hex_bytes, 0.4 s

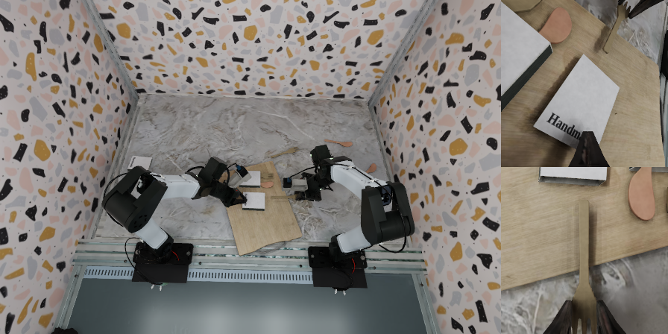R 197 919 405, -43 90 -2, -4 1 100, 25. L -9 917 384, 76 65 -5, 41 -54 -74, 0. Camera 960, 1 87 50, 100 -2 0

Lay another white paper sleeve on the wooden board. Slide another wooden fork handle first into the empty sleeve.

821809815800800800E3A7C67C684E7FA817812FFF
